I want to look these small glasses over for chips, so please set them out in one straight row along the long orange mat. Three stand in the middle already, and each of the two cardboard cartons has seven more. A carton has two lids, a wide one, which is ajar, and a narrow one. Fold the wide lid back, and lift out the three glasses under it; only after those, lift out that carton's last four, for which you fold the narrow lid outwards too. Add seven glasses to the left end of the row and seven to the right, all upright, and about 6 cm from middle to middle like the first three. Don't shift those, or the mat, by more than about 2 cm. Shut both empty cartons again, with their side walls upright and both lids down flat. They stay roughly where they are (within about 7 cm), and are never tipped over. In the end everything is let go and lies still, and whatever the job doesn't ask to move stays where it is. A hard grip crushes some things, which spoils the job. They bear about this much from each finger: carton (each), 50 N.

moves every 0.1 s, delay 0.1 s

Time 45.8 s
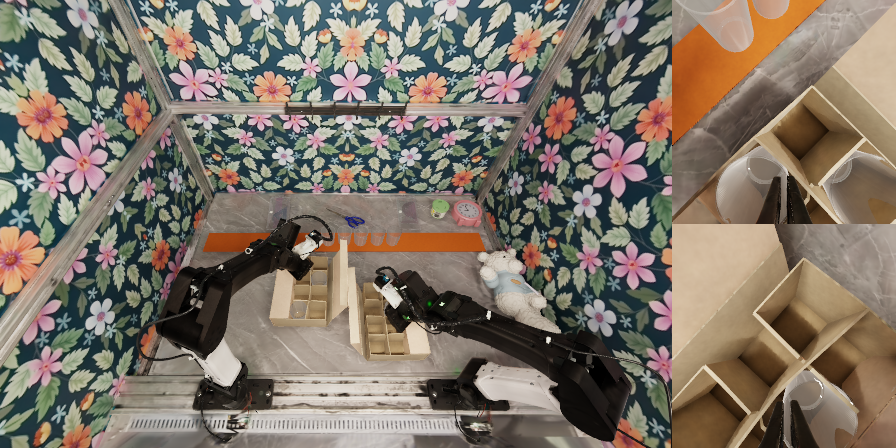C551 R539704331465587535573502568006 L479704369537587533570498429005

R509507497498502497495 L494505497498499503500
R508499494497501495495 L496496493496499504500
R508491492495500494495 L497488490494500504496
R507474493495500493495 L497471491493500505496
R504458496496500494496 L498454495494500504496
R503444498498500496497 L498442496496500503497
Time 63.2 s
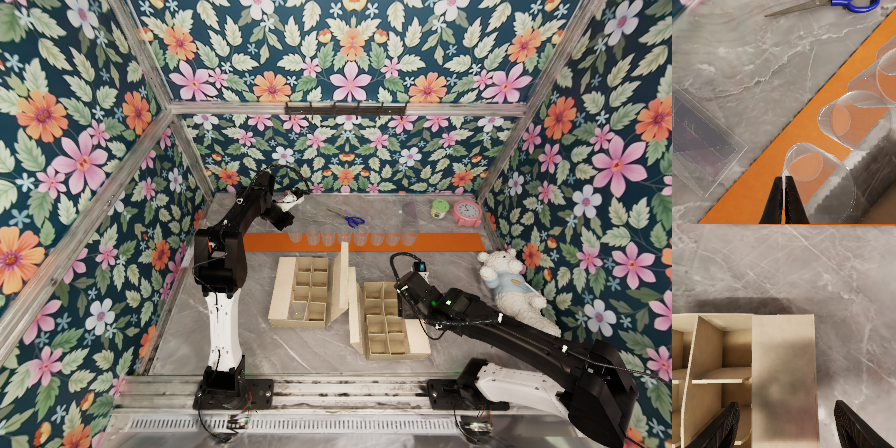C551 R558698335504585552600497498068 L461699411537587533567499426003

L499522498
L499521495498500501499
L499516496
L499510498
L499510496498499501519
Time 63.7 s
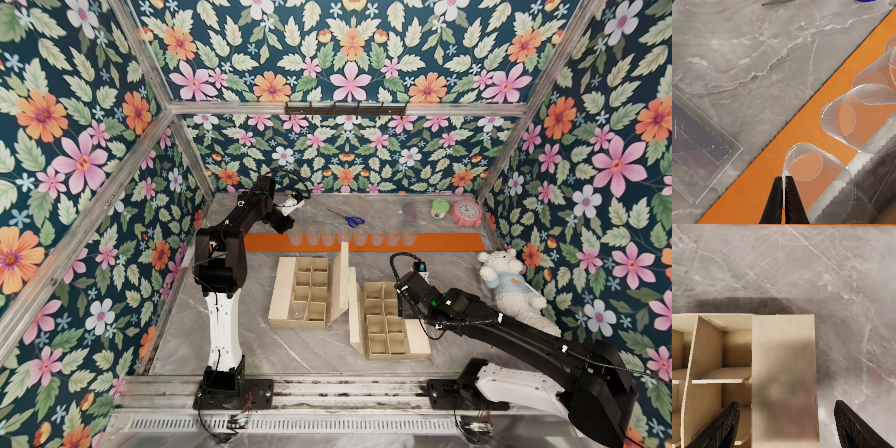C551 R558698335504585552600497498068 L461703410537587532567499426003

L499511493496499501519
L499498490494499501514
L499486487492500501500
L499468492494499501500
L499457497497499501500
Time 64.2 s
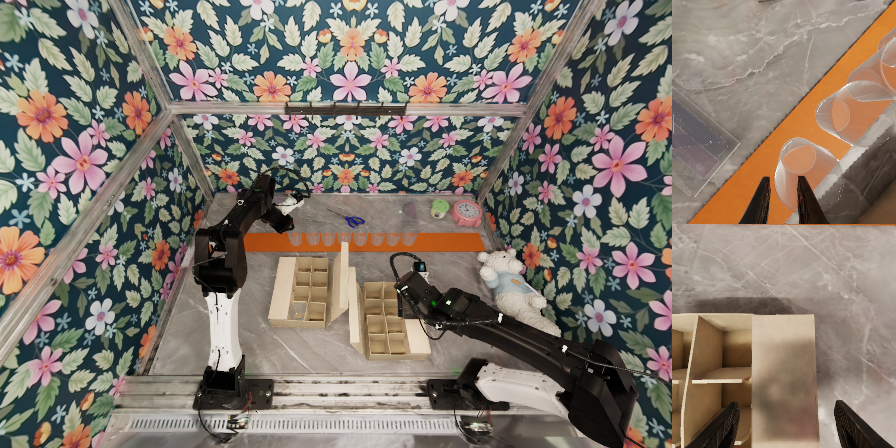C551 R558698335504585552600497498068 L461699409537588530567497426020

L502460489500499501500
L504467480501498501500
L509484456500498501500
L514497441500497501500
L516509429498497501500
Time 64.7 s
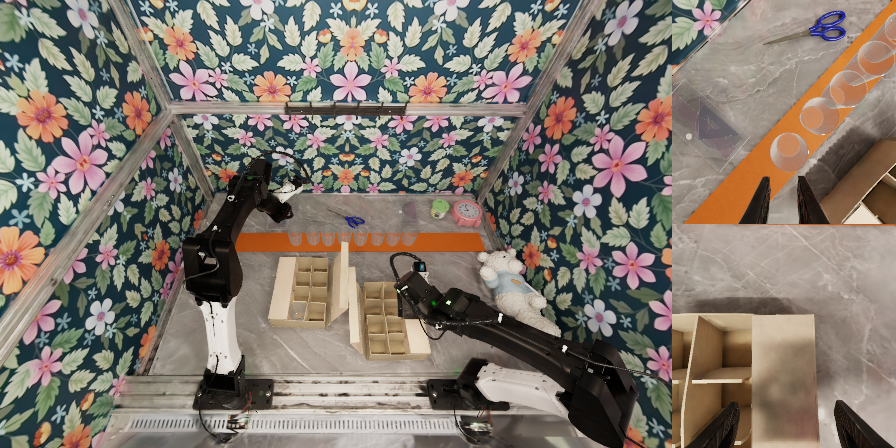C551 R558698335504585552600497498068 L463681402537586535567501426020

L516510431499496501500
L515511434499496501491
L514514434499495501491
L514518434499494501495
L514522434498493502500
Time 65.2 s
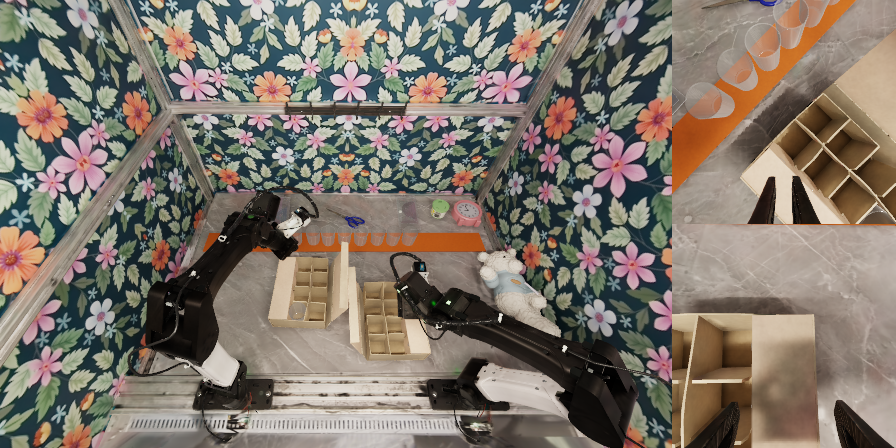C551 R558698335504585552600497498068 L471681369538586533567499426012

L513524435498492502500
L512525437498490502500
L514525438499492502500
L517524440500494501500
L512530458500497501500
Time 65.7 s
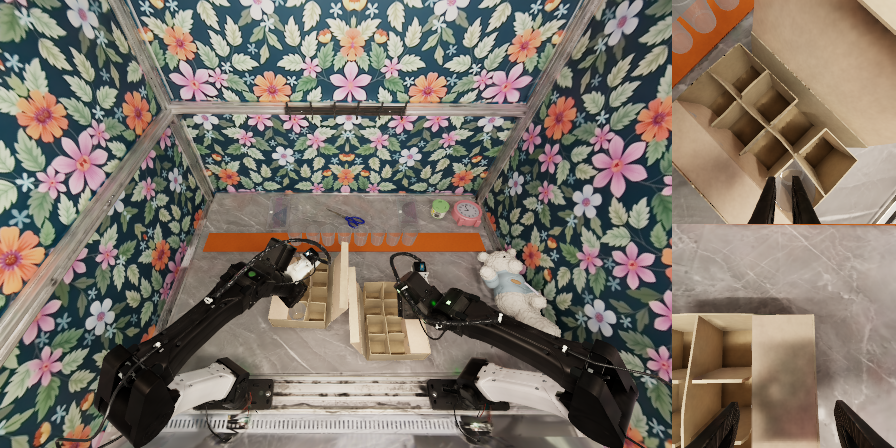C551 R558698335504585552600497498068 L480686334539586533566499425012

L505537475500499501500
L493538494499496503500
L487534501498496505500
L490521506500497504500
L494514506500498503500
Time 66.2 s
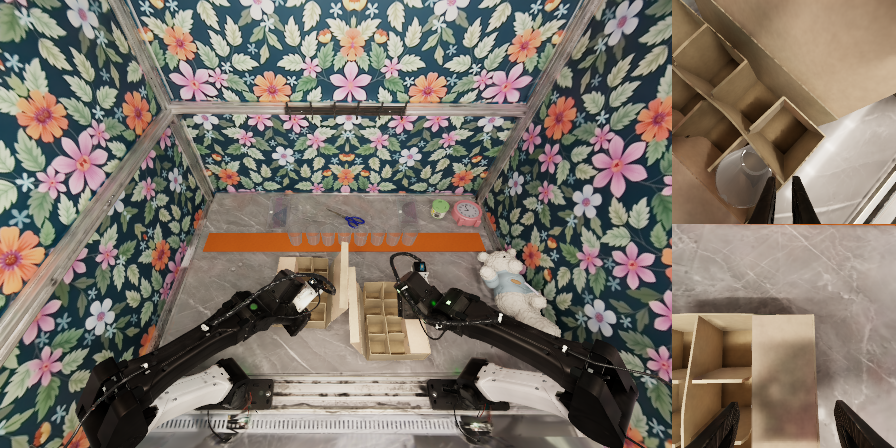C551 R558698335504585552600497498068 L481695326539587531565498424012

L496512505500499503500
L495512503500499503500
L495512503500499504500
L495513502500499504500
L495511502499499503500
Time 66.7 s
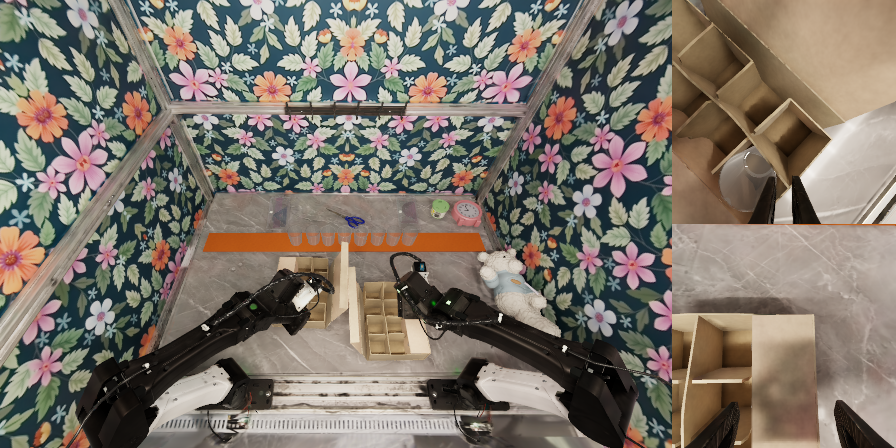C551 R558698335504585552600497498068 L480696327539587532566498425012

L497508502
L498504502
hold
hold
hold
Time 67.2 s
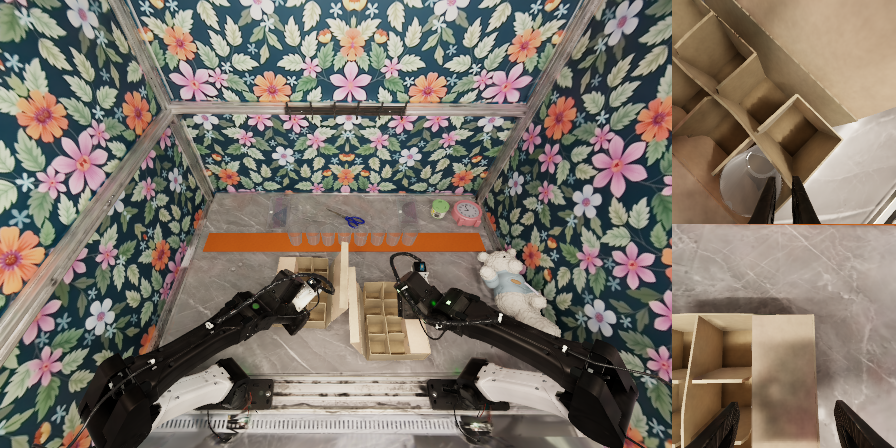C551 R558698335504585552600497498068 L479698327537587532567499425012

hold
L497503501500499500500
L495505503501497500500
L495508503
L498508503
L500507502
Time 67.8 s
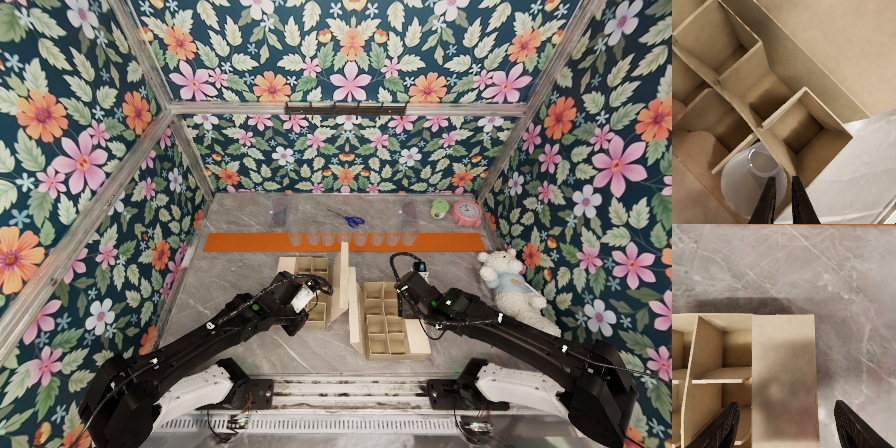C551 R558698335504585552600497498068 L478701328535588532568500427012

L501506502
L501506501
L500506499499500500500
L499505498
L499504498
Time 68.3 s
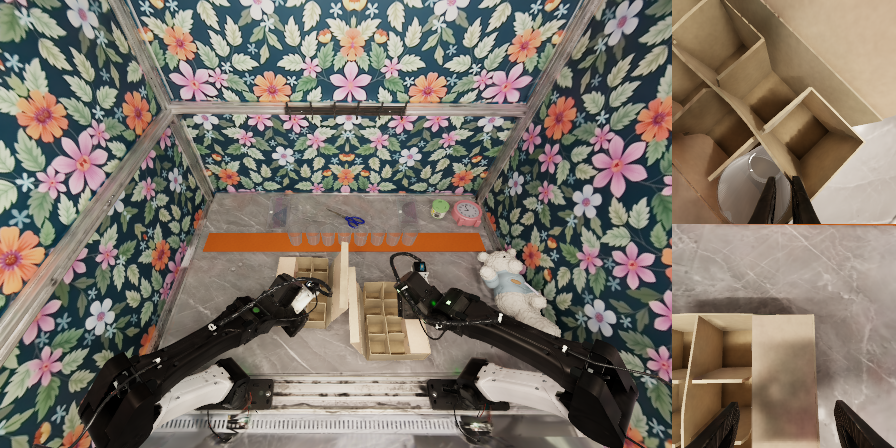C551 R558698335504585552600497498068 L478703328536587534568500427012

L498504498
L498504498
L498504498
L499504497
L499504497
L499504498
L498504499499499501500
L496504500499498500500
L495505501
L494506501499497500500
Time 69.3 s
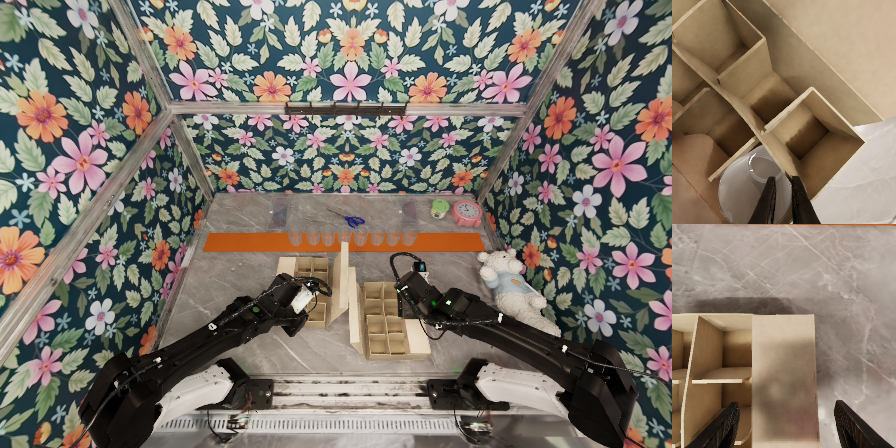C551 R558698335504585552600497498068 L477703329536587534569500427012

L496505500499498501489
L497504498499499501489
L493505498499498503500
L492506496498498504500
L493498494496499505500
L494489491494500506496
L495472493494500507496
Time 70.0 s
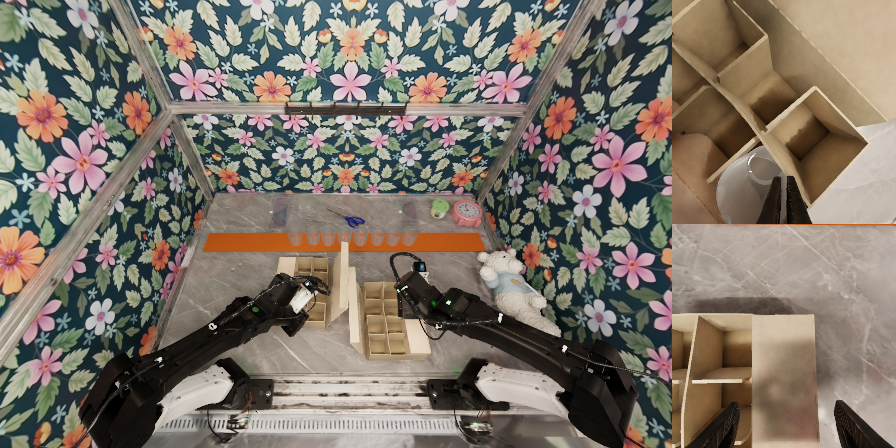C551 R558698335504585552600497498068 L477704328536587533569498428005

L497457495495500506497
L499443498498500503497
L499438496
L501440497500503500497
L504441499502505499497
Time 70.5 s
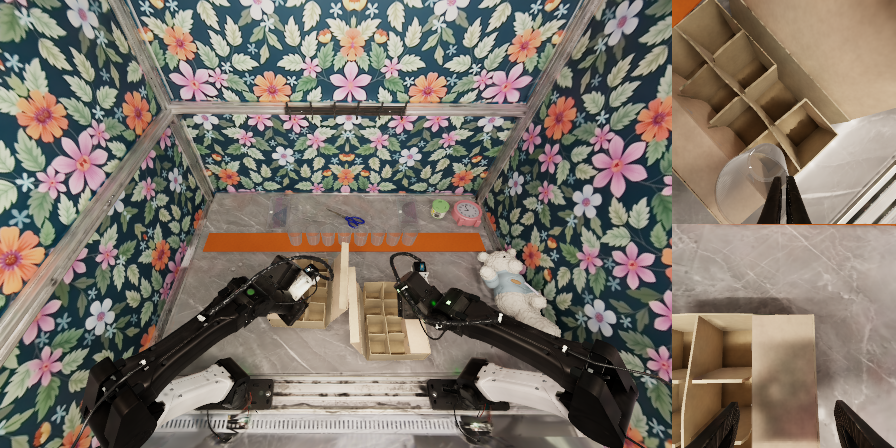C551 R558698335504585552600497498068 L478684330533589531570499428004

L499456521503507498497
L494468541504508497497
L484486560504506497497
L483494565504506497497
L485497567505507496497
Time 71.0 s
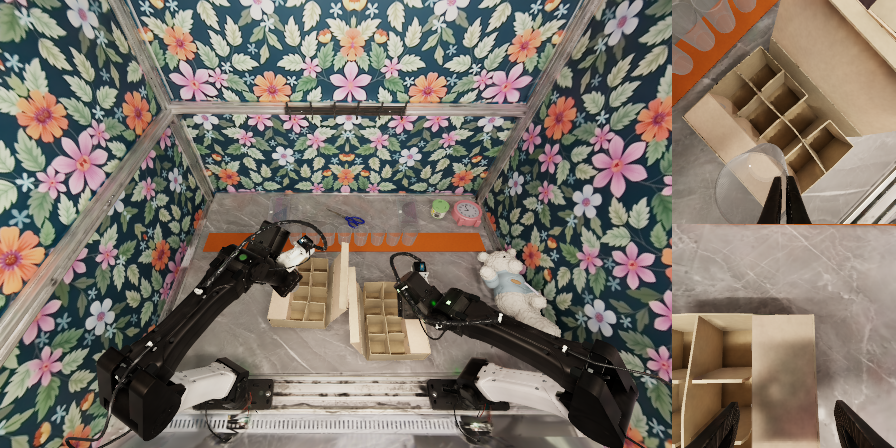C551 R558698335504585552600497498068 L473676344532589531570500428004

L486495569506506496497
L486494570506506496497
L485494570506505496497
L485494569504505496497
L484495568503504496497
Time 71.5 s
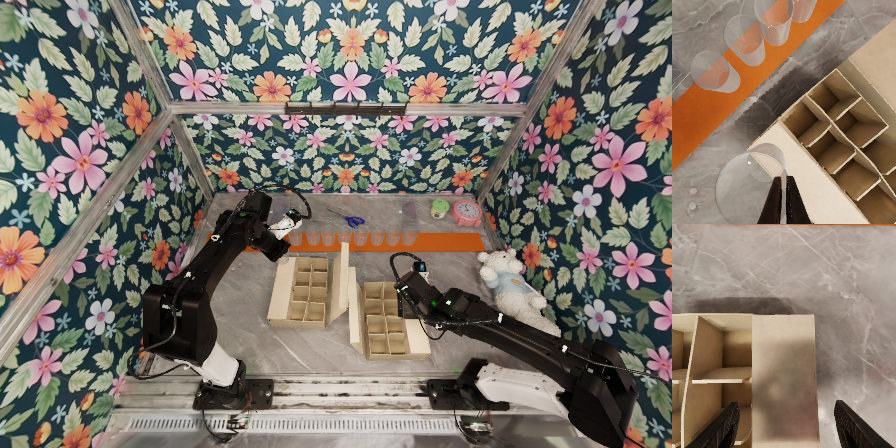C551 R558698335504585552600497498068 L462682372532590529570498429004

L484494570504504496497
L483494569504503497497
L489502550503502497497
L495511531502502497497
L503508510500502497497
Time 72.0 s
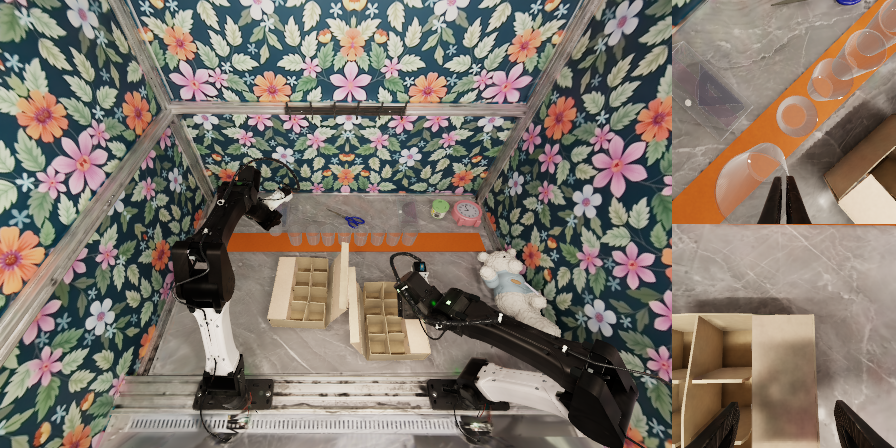C551 R558698335504585552600497498068 L453686400532589532571500429004

L507499506502502496497
L507493504503502496497
L507491504503502496497
L507491502502502496497
L507492502502502497497
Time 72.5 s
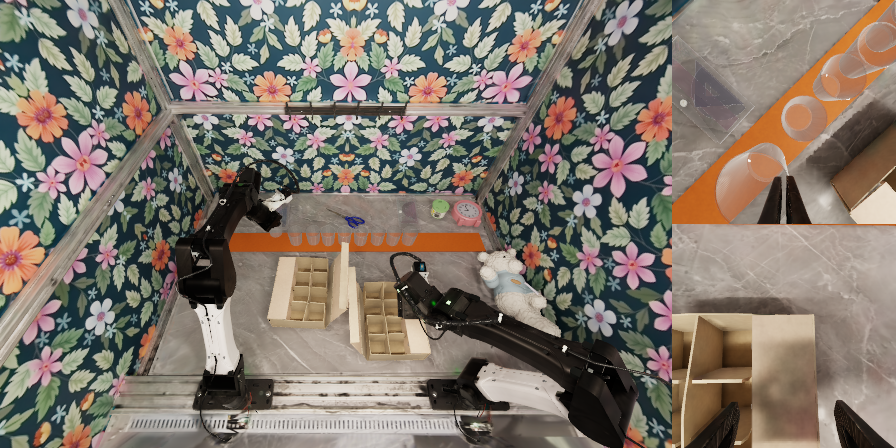C551 R558698335504585552600497498068 L453689401533589531570499429004

L505492502502501497497
L504493502
L503493502
L501494502
L501494502
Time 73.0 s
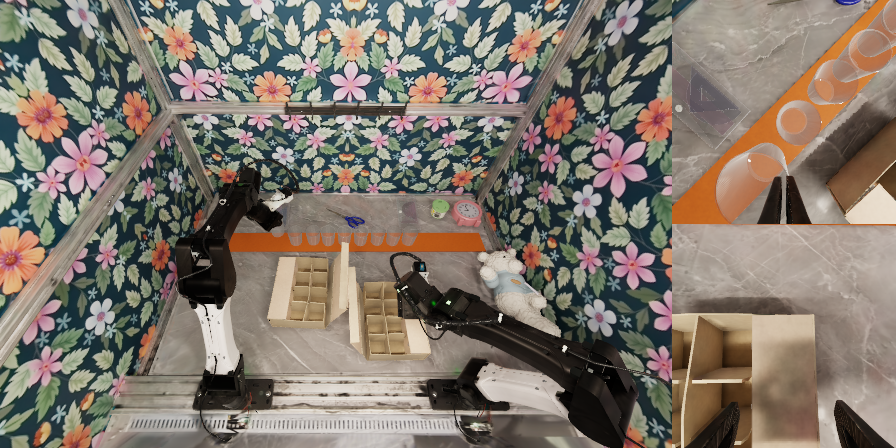C551 R558698335504585552600497498068 L454688401536588531569497428004

L500494502
L500495501
L500497500
L500498500
L500498500
hold
L500498500
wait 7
L500509506503500500497
L500519513505500500497
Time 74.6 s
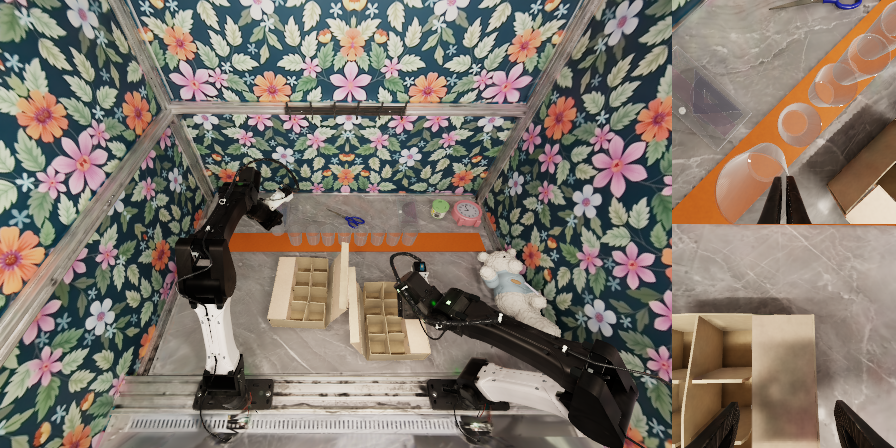C551 R558698335504585552600497498068 L454687402536588532569498428004

L499531511504500500497
L499541505500500500497
L499541500
L500537498496500501497
L500533497496500501497
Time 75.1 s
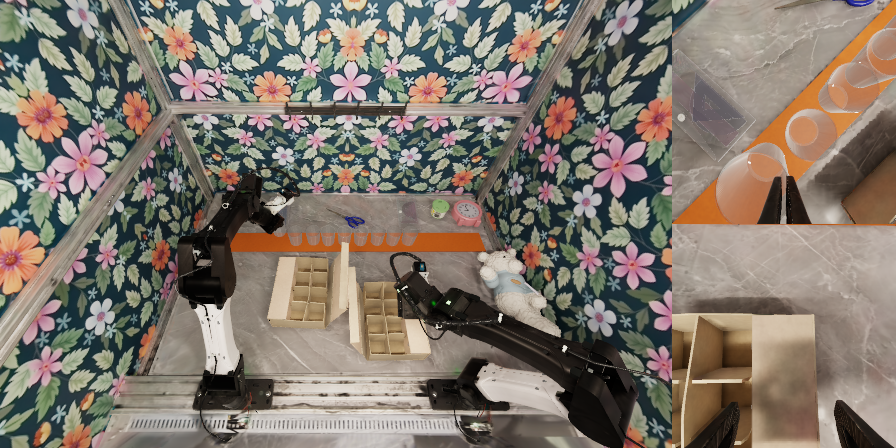C551 R558698335504585552600497498068 L454694404536586537569502428004

L499531496496500501497
L498534493495500501497
L498534491494500501497
L498529492494500501497
L498525493495500501497
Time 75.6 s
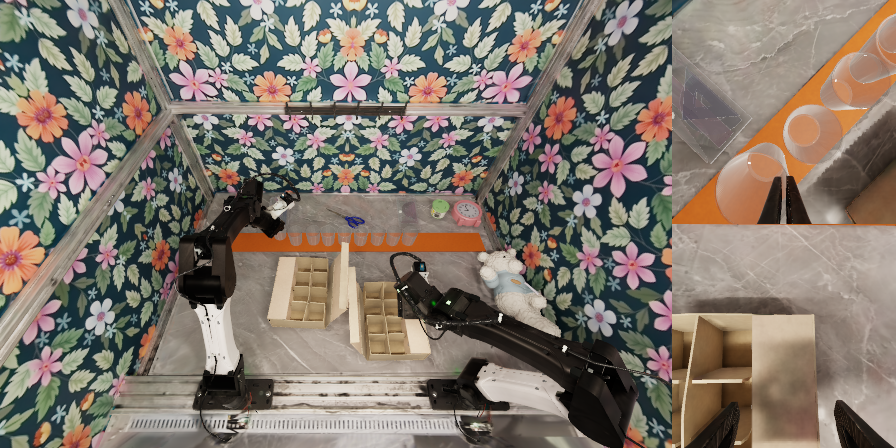C551 R558698335504585552600497498068 L454698404536586536569502428004

L498524491493500501517
L499525488492500501517
L499512485490500501514
L498500482488500501500
L497482488490498501500
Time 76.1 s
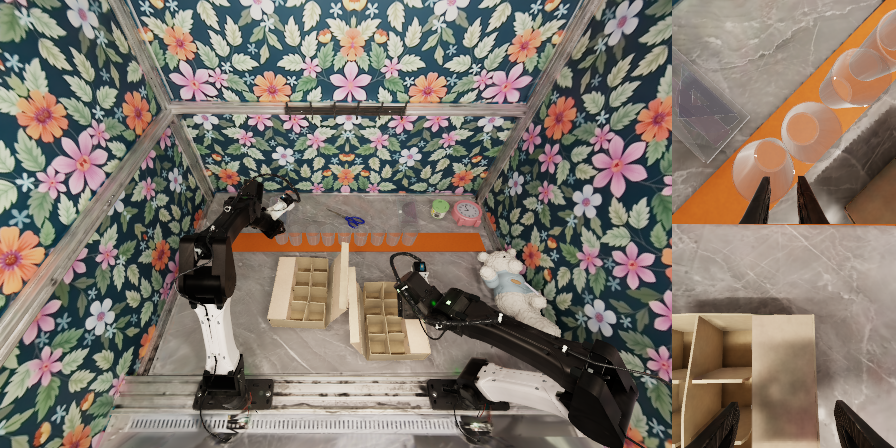C551 R558698335504585552600497498068 L454698403536587535569500428020

L496468496494495501500
L496467491497484501500
L495471483499474501500
L495486460500462500500
L499498447502456500500
